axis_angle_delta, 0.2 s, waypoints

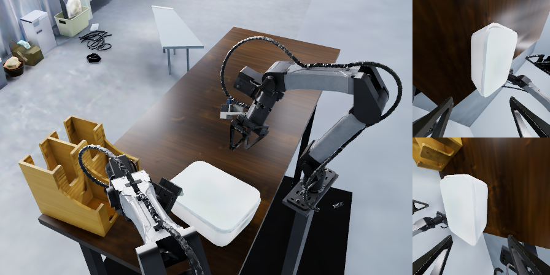R 199 -190 161, 12 55 -83, 1 -83 -55, 92. L 187 118 165, 1 -64 -76, 4 -76 64, 93. Camera -280 537 939, 49 -58 -65, -77 -64 0

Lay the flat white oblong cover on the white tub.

right position: 0.1 0.4 1.1; rotation: 0.70 -0.68 0.24 2.7; gripper: 9.3
left position: 0.1 0.3 -0.1; rotation: 0.47 -0.85 0.25 1.0; gripper: 9.3
